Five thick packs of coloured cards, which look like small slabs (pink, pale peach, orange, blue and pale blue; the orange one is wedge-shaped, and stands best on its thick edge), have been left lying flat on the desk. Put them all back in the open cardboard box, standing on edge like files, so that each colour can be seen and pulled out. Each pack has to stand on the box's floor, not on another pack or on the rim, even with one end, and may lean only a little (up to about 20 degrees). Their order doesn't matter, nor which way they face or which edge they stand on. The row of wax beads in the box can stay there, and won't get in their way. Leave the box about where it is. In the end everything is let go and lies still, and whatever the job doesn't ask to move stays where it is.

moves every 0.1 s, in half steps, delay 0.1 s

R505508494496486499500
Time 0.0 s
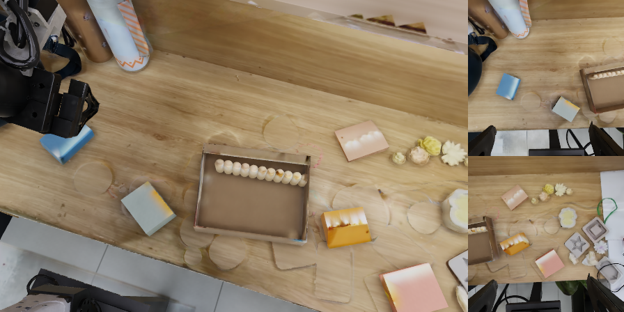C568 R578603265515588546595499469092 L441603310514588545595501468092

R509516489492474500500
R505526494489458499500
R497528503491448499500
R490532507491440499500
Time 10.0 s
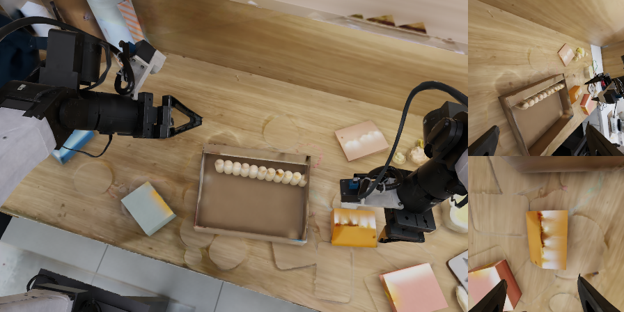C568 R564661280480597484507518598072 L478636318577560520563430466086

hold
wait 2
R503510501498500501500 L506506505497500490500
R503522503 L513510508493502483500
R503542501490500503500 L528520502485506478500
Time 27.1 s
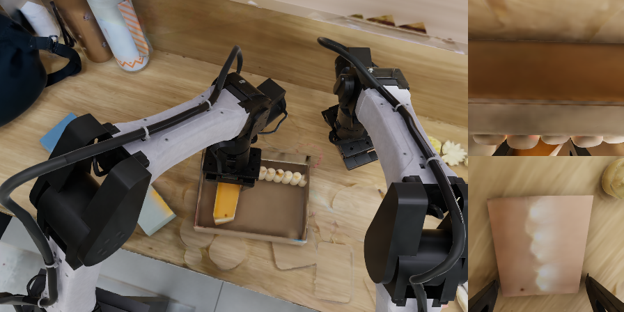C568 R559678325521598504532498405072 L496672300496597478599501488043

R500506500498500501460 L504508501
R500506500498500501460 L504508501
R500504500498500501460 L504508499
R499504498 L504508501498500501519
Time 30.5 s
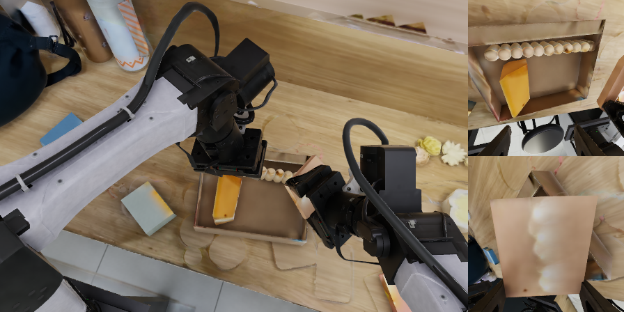C568 R525650287456581540551559437072 L501643296527595486594471482061

R433452433531476526490 L525474433491522478500
R432464431530474530490 L525482440491520478500
R432470431531472532490 L524492442488520476500
R446474441525478528490 L516504451488516483500
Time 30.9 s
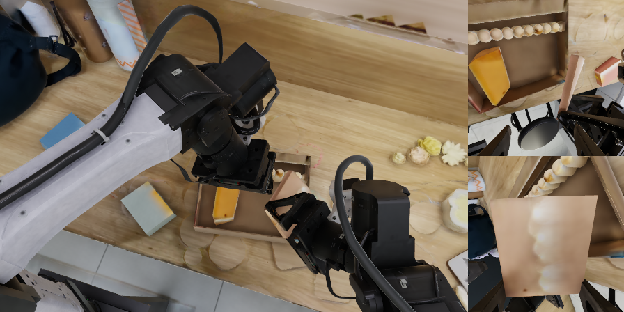C568 R514649276439567544549574455072 L506636287539590483587457475061

R466494458519482528490 L516518457488516487500
R482508476515486527490 L516528464489514491500
R490520480510486524490 L515534466489514493500
R495512485508490518490 L509530470492512494500
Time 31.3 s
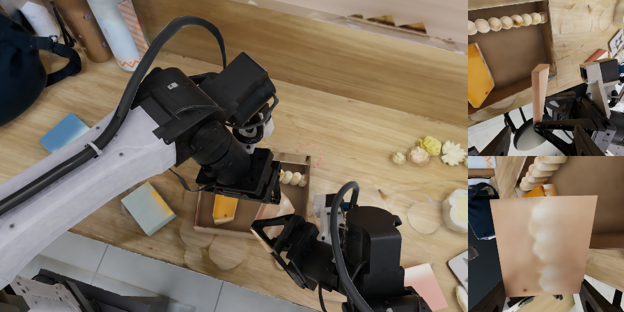C568 R510654271429556542542582462072 L509636284545587479583451473061

R491494486510490512490 L502532480491508499500
R488478487513490507490 L497532490490504503500
R489474491514492504490 L494536495489502505500
R489474493514492504490 L493540498489502505500
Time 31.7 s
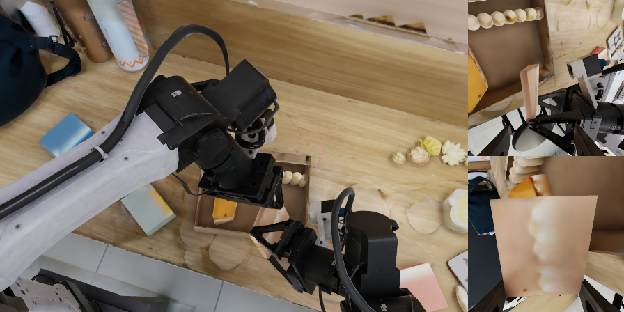C568 R510656270426554539540583461072 L509637283546586478582449473061

R489476493514492504490 L492544500488502508500
R487476492513492502490 L490548503486500509500
R487476492513492502490 L489552505487500510500
R487476492515492502490 L490548503487500510500
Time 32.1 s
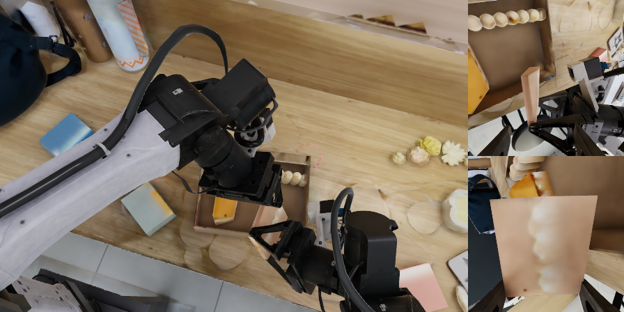C568 R509656269425554538540583461072 L509639285546586477582449474061

R489476493513494502490 L491544499488502508500
R492476494513494502490 L492538496490502507500
R492476496513494502490 L492536496490504507500
R492476496515494502490 L494536495490504507500
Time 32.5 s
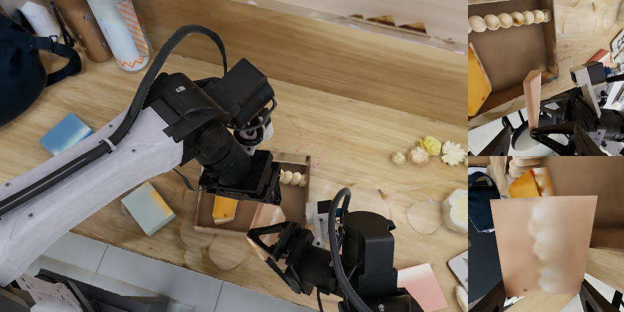C568 R508656269424554537540583462072 L509640285545586477583450475061

R492476496515494502490 L494536495490504507500
R494476495513496502490 L494528494491502505500
R497482497511498501490 L494518494494502502500
R497492499 L496508495
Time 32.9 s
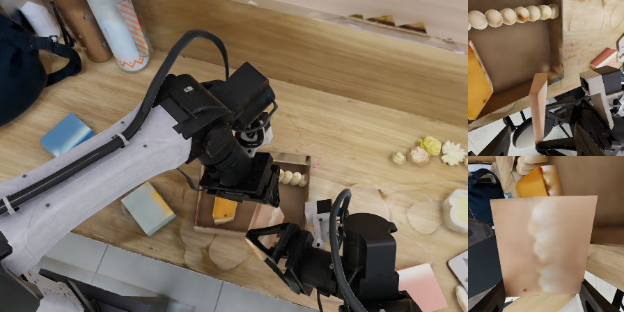C568 R508653269423551539540585467072 L508644285543586473584451476061

L499504498
hold
hold
hold
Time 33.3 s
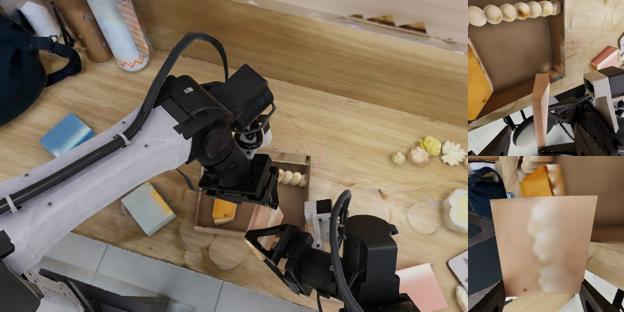C568 R507653268423551539540586468072 L508644284543586472584451476061

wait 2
L500506500498500501500
L502510499494498502500
L508518491490500503500
L516524484491502505500
L521530481490502507500
L523534480490500509500
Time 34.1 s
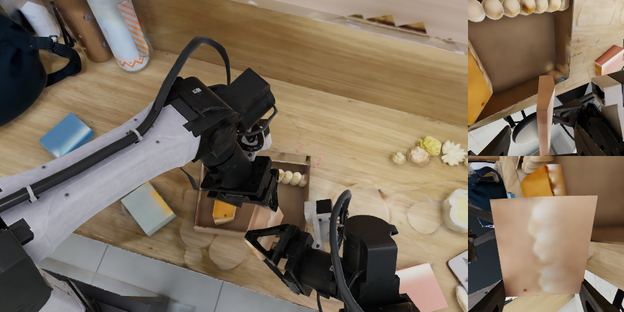C568 R507653268423551539540586468072 L508648284540586468585452478061

L523528480492500507500
L522520483495498506500
L514508491
L508502498499496503500
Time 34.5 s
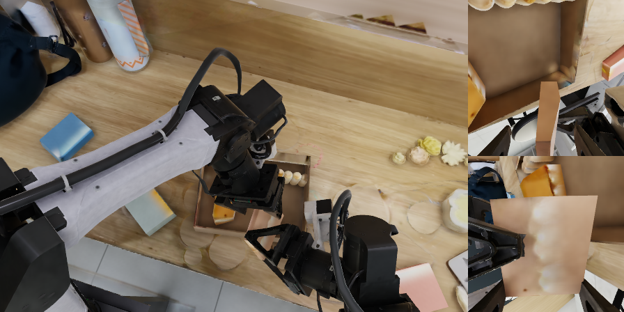C568 R507653268423551539540586468072 L511653282537586465587454480061

L504500501
L504500501
L506498498500496500460
L506498498500496500460
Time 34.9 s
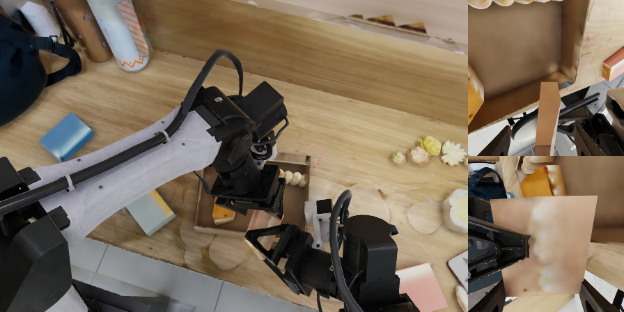C568 R507653268423551539540586468072 L511653282537586465587455480040

L506498498500498500460
L502500499501498502477
L499502503501498504483
L499502503504496505483
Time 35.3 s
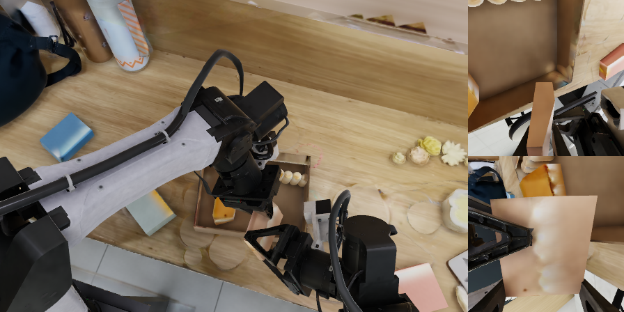C568 R507653268423551539541586468072 L512653282538585464586453481017

L499502503501496504483
R503498501498500501519
R503498501498500501519
R500498500500498500516
L503496497
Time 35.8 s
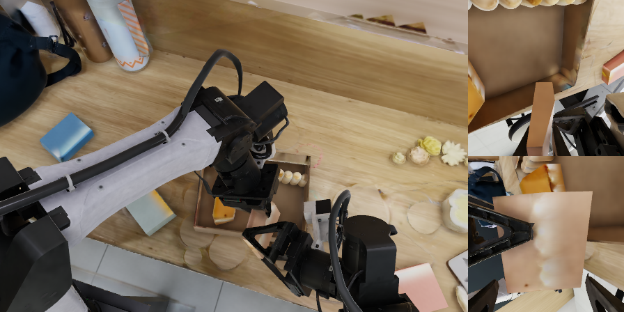C568 R507653268423551539541586468090 L511654283536587466589457483017

L505494494499506496490
L506494494499506496490
R516470505507502502500 L505496494499506496490
R532444509513504502500 L505496496499504496490
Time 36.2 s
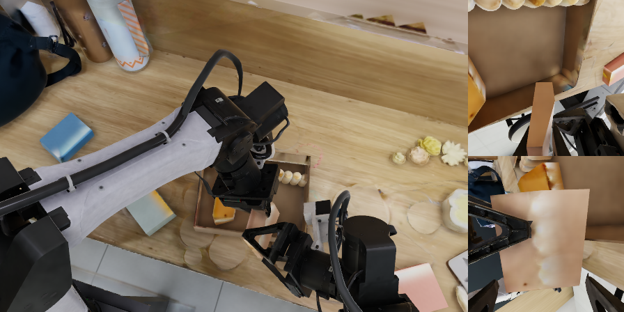C568 R508654267424552538541585466090 L511654282536587466589457483017

R536426516521504502500 L503496497
R530434501521500502500 L492476496513500500490
R523454480515496500500 L482458495525498507490
R511484461506494500500 L457450516533490513490
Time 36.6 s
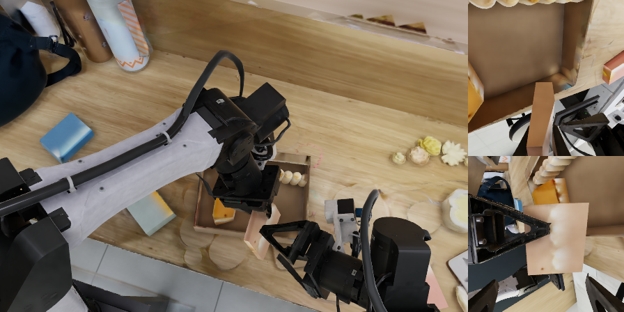C568 R514646266425550543539586468090 L511653281535588467588457480017

R501498458504494501500 L437450541538480515490
R498510461501496502500 L436466551532478515490
R500516458 L429470554530478516490
R501514458492500502500 L419466555532478515490
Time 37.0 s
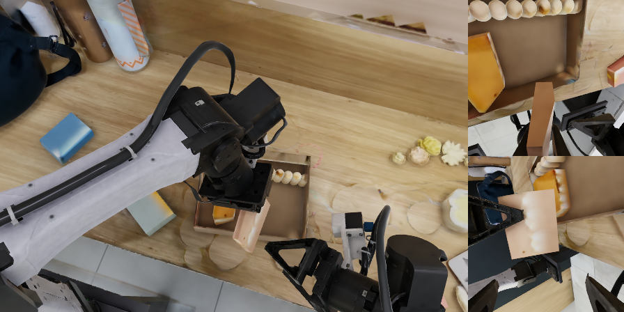C568 R515645261424549543539587470090 L504646285531593482591466478017

R501508462 L418458553534480515490
R500508466 L415462550534480516490
R497510471 L421474548533482517490
R496512474 L426482544529484518490
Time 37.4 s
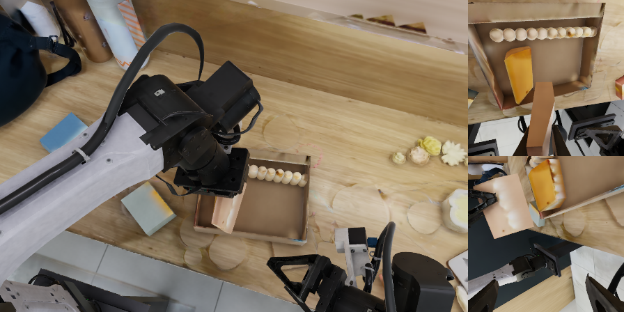C568 R515644255424549543539587470090 L494640291527596497595473482017

R498512480 L439488534522486516490
R497512478 L453502525526490515490
R497510476 L460512521530492516490
R494514481 L467516521523492514490
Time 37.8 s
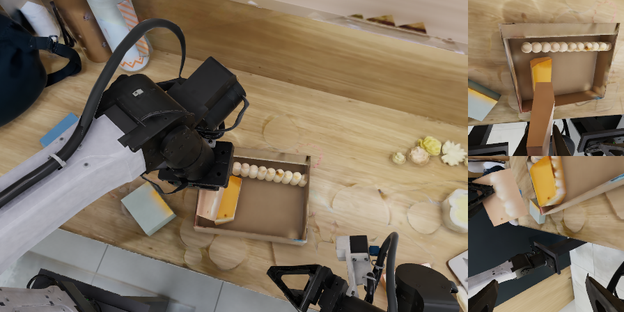C568 R515643253424549544539587471090 L488641294520598507597481483017

R493518490494496500500 L472512519514490512490
R492520494492496500500 L477510520509490510490
R491520497492496500500 L481512519507490508490
R491518497494494500500 L481518519503490510490
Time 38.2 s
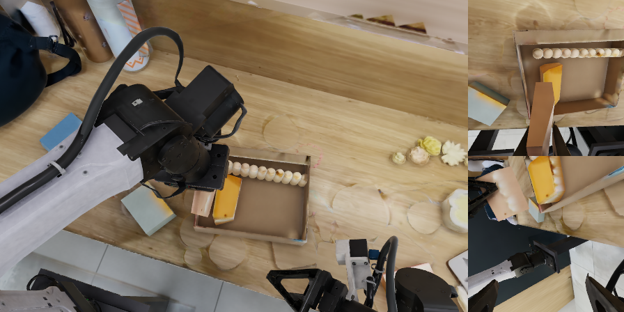C568 R515644252424549543539587471090 L487643295517598511597485483017

R491520497492494500500 L481522519501490510490
R491518497494496500500 L483520518500490508490
R491514497 L482512516504490507490
R494512495 L482506516506490505490
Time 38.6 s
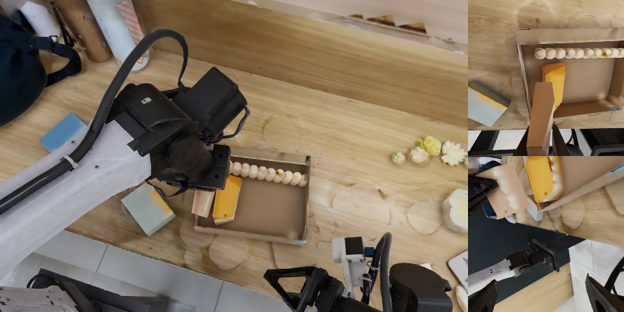C568 R514644252423549541540587471090 L486645296514599509598487484017

R496514495 L484506516506490505490
R496514495 L484506516506490505490
R496514495494498500500 L484506516506490505490
R499514496 L485504511504492505490
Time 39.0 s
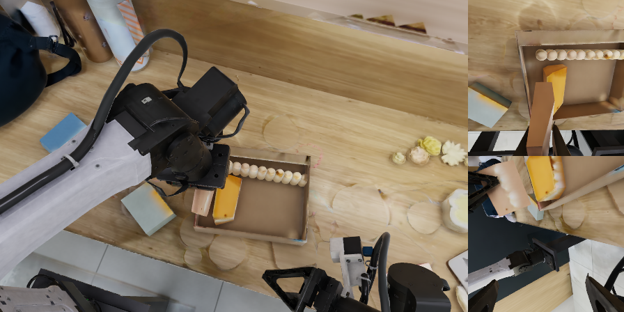C568 R514645252423549541540587471090 L486645297513599510598489485017

R499510498 L490502507503494503490
R499508498 L495500504
hold
hold
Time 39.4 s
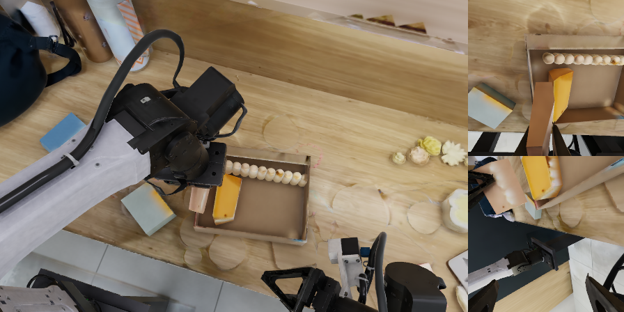C568 R513646252423550539540586469090 L484646298511599512599490487017

hold
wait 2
L503508501495492497490
L503518501489484497490
L505540503484486501490
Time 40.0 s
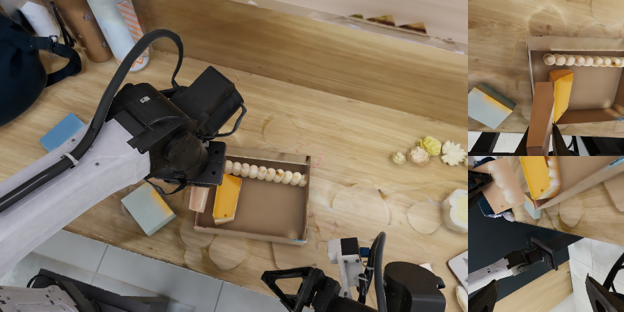C568 R513646252423550539540586469090 L484646298511599512599490491017

L511560501479492507490
L512576498478498511490
L512580498479500513490
L510572497480500510490
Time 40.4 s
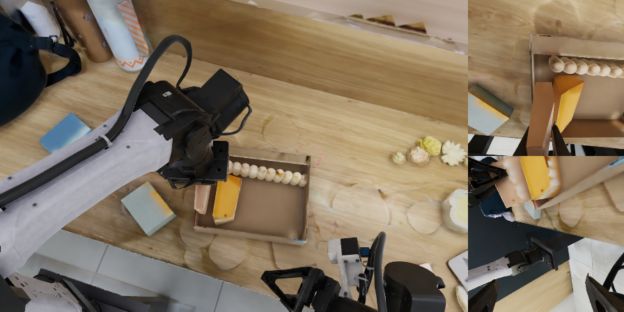C568 R513646252423550539540586469090 L485657300504600504600496495017

L509564495482500510490
L509546495487500504490
L509538495489500504490
L506522494492500500490
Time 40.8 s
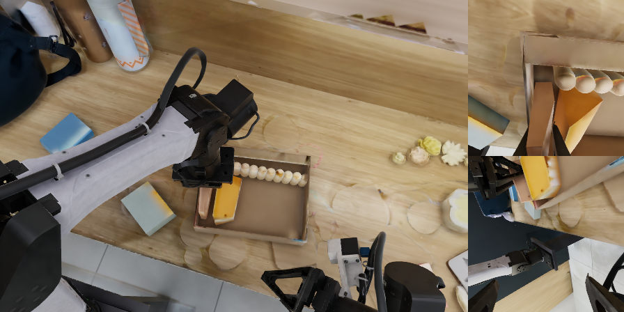C568 R513646252423550539540586469090 L485665300499600498600501496017

L506514494494500500490
L506508494
L506508494
L506508494496500499514
L506508492494500500508
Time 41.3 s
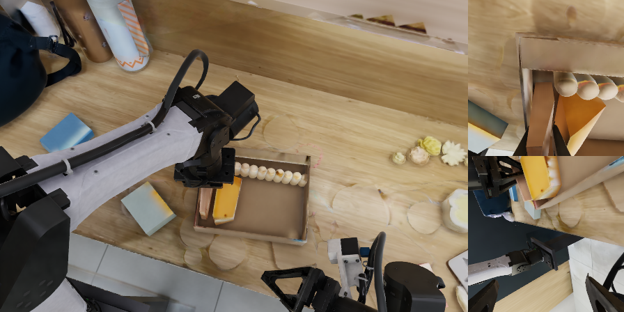C568 R513646252423550539540586469090 L485666300499600497600501496019

L505506494496500499505
L503506495
L501500496
L501500497
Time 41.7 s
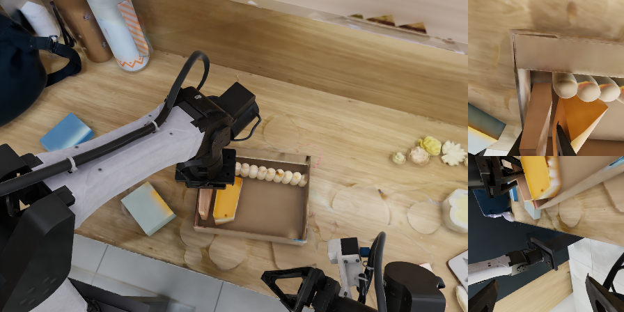C568 R513646252423550539540586469090 L486667300499600495600501496025

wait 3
L499480498503502497500
L499460498508502491500
L502448499511500488500
L500438500513500488500
L499432498515502487500
L500428500517502486500
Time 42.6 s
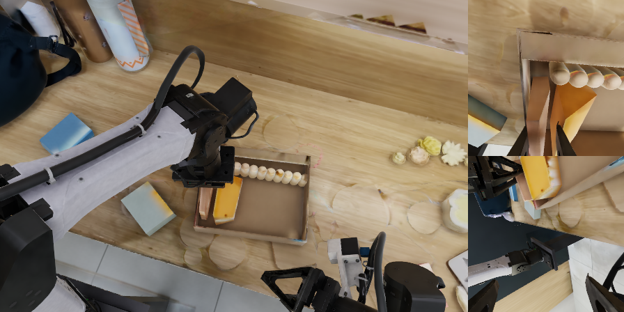C568 R513646252423550539540586469090 L486661300503600499600497496025

L489420518519508486500
L476416539519516488500
L455442545515522493500
L437470541510526499500
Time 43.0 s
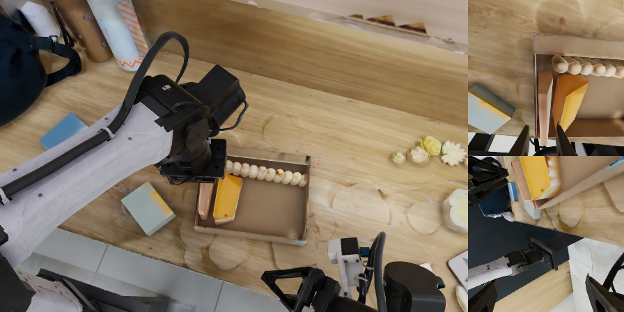C568 R513646252423550539540586469090 L482653302507600503600493494025

L425490530505528503500
L446492515505524503500
L446502515503526503540
L440506523503528503540
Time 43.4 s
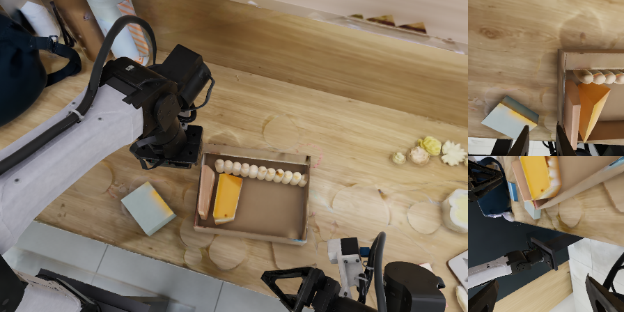C568 R513646252423550539540586469090 L472654307505600502599495485045

L424512532501526504539
L445510526501524504521
L449502533505526503509
L447496544507528502500
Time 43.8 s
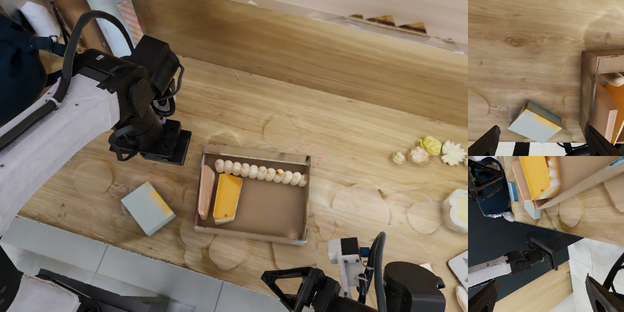C568 R513646252423550539540586469090 L462655311504600501597497478084

L434490558511526503500
L453486552513524500500
L449486552513526502500
L438492551511528503500
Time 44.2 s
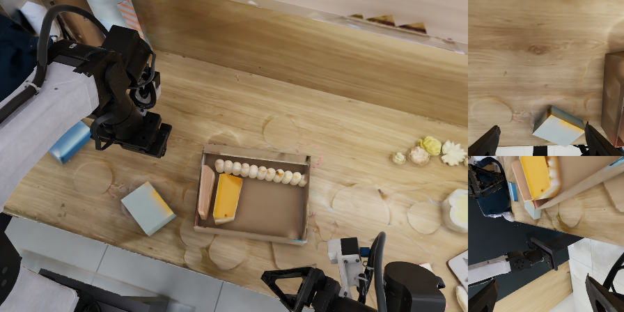C568 R513646252423550539540586469090 L453656316503600502595497470084

L425498555510528505500
L447494544509524503500
L448490548512526505500
L440486556514526506500
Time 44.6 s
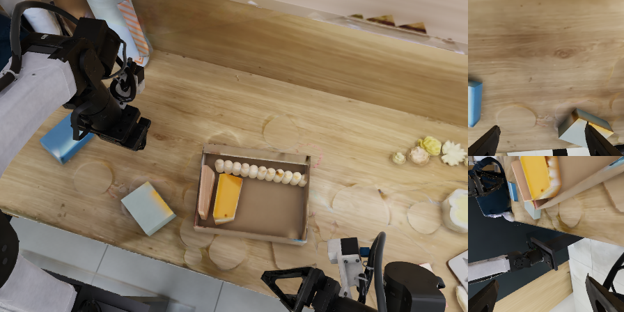C568 R513646252423550539540586469090 L443657321503600501593498462084

L426488565514526506500
L441488554513522507500
L440492548513524507500
L431496549511526509500
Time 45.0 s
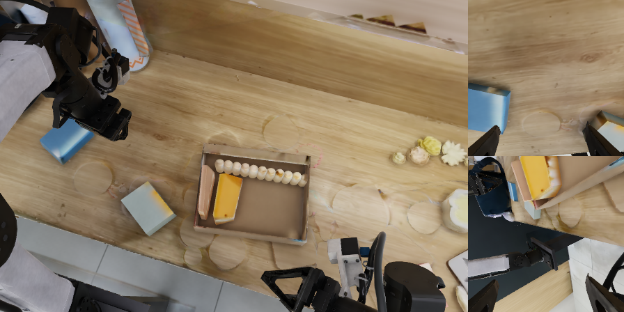C568 R513646252423550539540586469090 L433658328502600504589500455084

L416500553509526510500
L438498542509522508500
L440500542509526508500
L438500544509526510500
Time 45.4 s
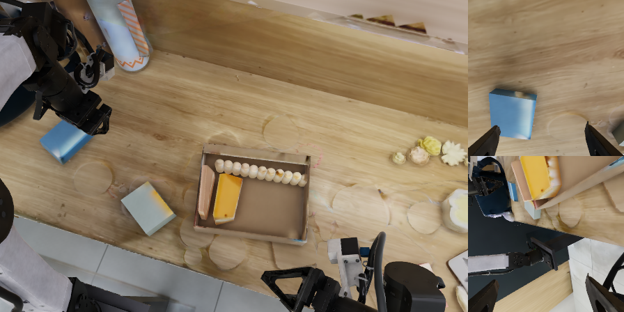C568 R513646252423550539540586469090 L423660332500600504585502448084

L431504547509526510500
L450500534507520508500
L468506518504518507500
L480510510504516505500
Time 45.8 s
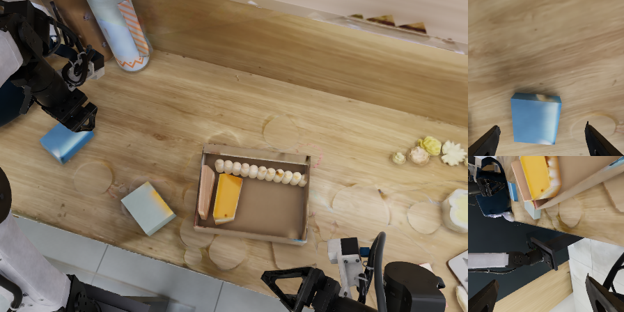C568 R513646252423550539540586469090 L416663336499600505581503442084

L480516504501512504500
L482522495497510503500
L484526490495508504500
L487524492497508503500
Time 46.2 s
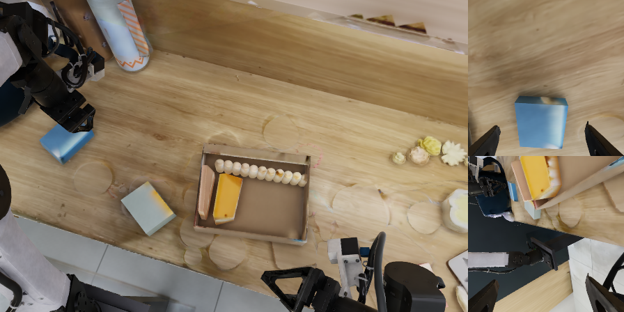C568 R513646252423550539540586469090 L415666336499600505579504438084

L487522492497506503500
L487520492497506503500
L487520492497506503500
L487516493497506503500
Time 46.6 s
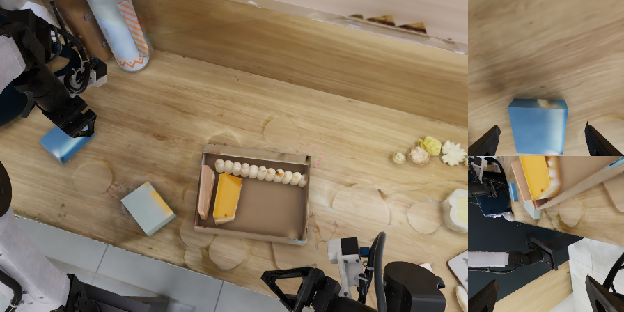C568 R513646252423550539540586469090 L414668335499600503578502437084

L486512496
L487508498
L487504498
L489504497
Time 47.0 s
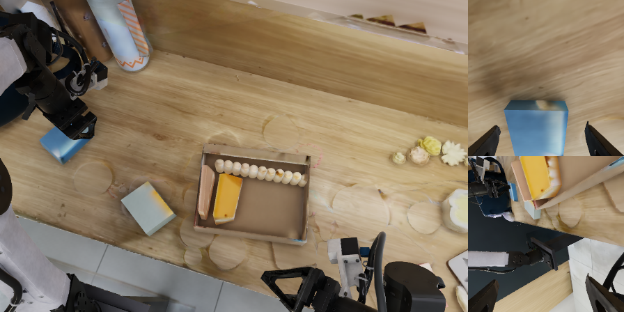C568 R513646252423550539540586469090 L414669335499600502577502436084

L489504497
L491504499
L494500500
hold
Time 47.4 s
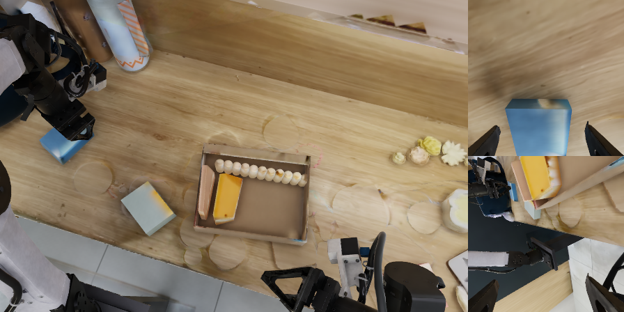C568 R513646252423550539540586469090 L413670335498600502576503435084

hold
hold
hold
R494482514508496498500 L496508501500498500500
R490464528516492497500 L494518500497496499500
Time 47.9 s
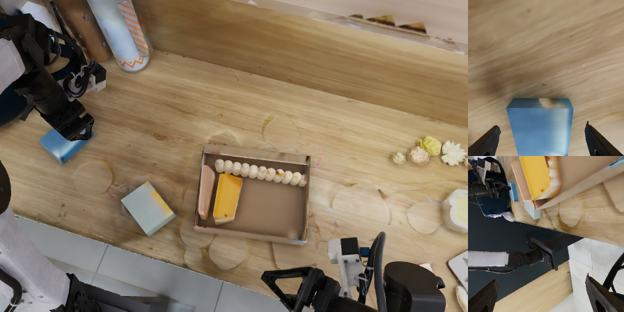C568 R513646252423550539541586470090 L413670335498600503576503435084

R485464538515488495500 L495532497493496498500
R482464543517486493500 L499542496491498499500
R478472545515486493500 L501538497493498498500
R475474548515486493500 L501528497495498497500
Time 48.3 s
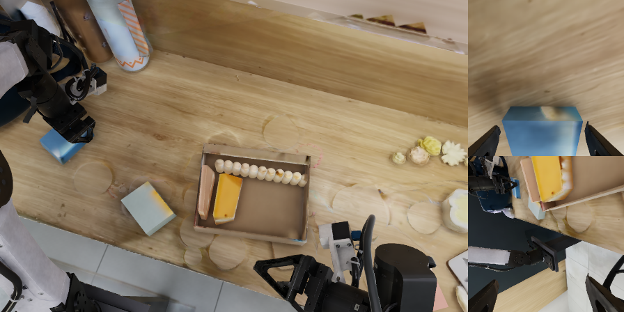C568 R510644257421550535545586477090 L412676335498600499577501436084

R471472553515488493475 L502514499
R467472556515488493475 L502506499
R465474561514488491488 L503502501499498498460
R462470566514488491500 L503502501499498498460
